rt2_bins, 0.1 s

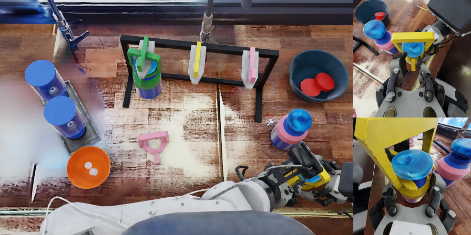R 353 -283 76, 36 92 -18, 93 -36 0, 83. L 333 -253 132, 40 -72 -57, -87 -49 0, 23. Camera 166 20 893, 38 0 -92, 0 -100 0

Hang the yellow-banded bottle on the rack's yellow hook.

0 128 129 128 129 128 128 98 127 128 127 118 122 127 205
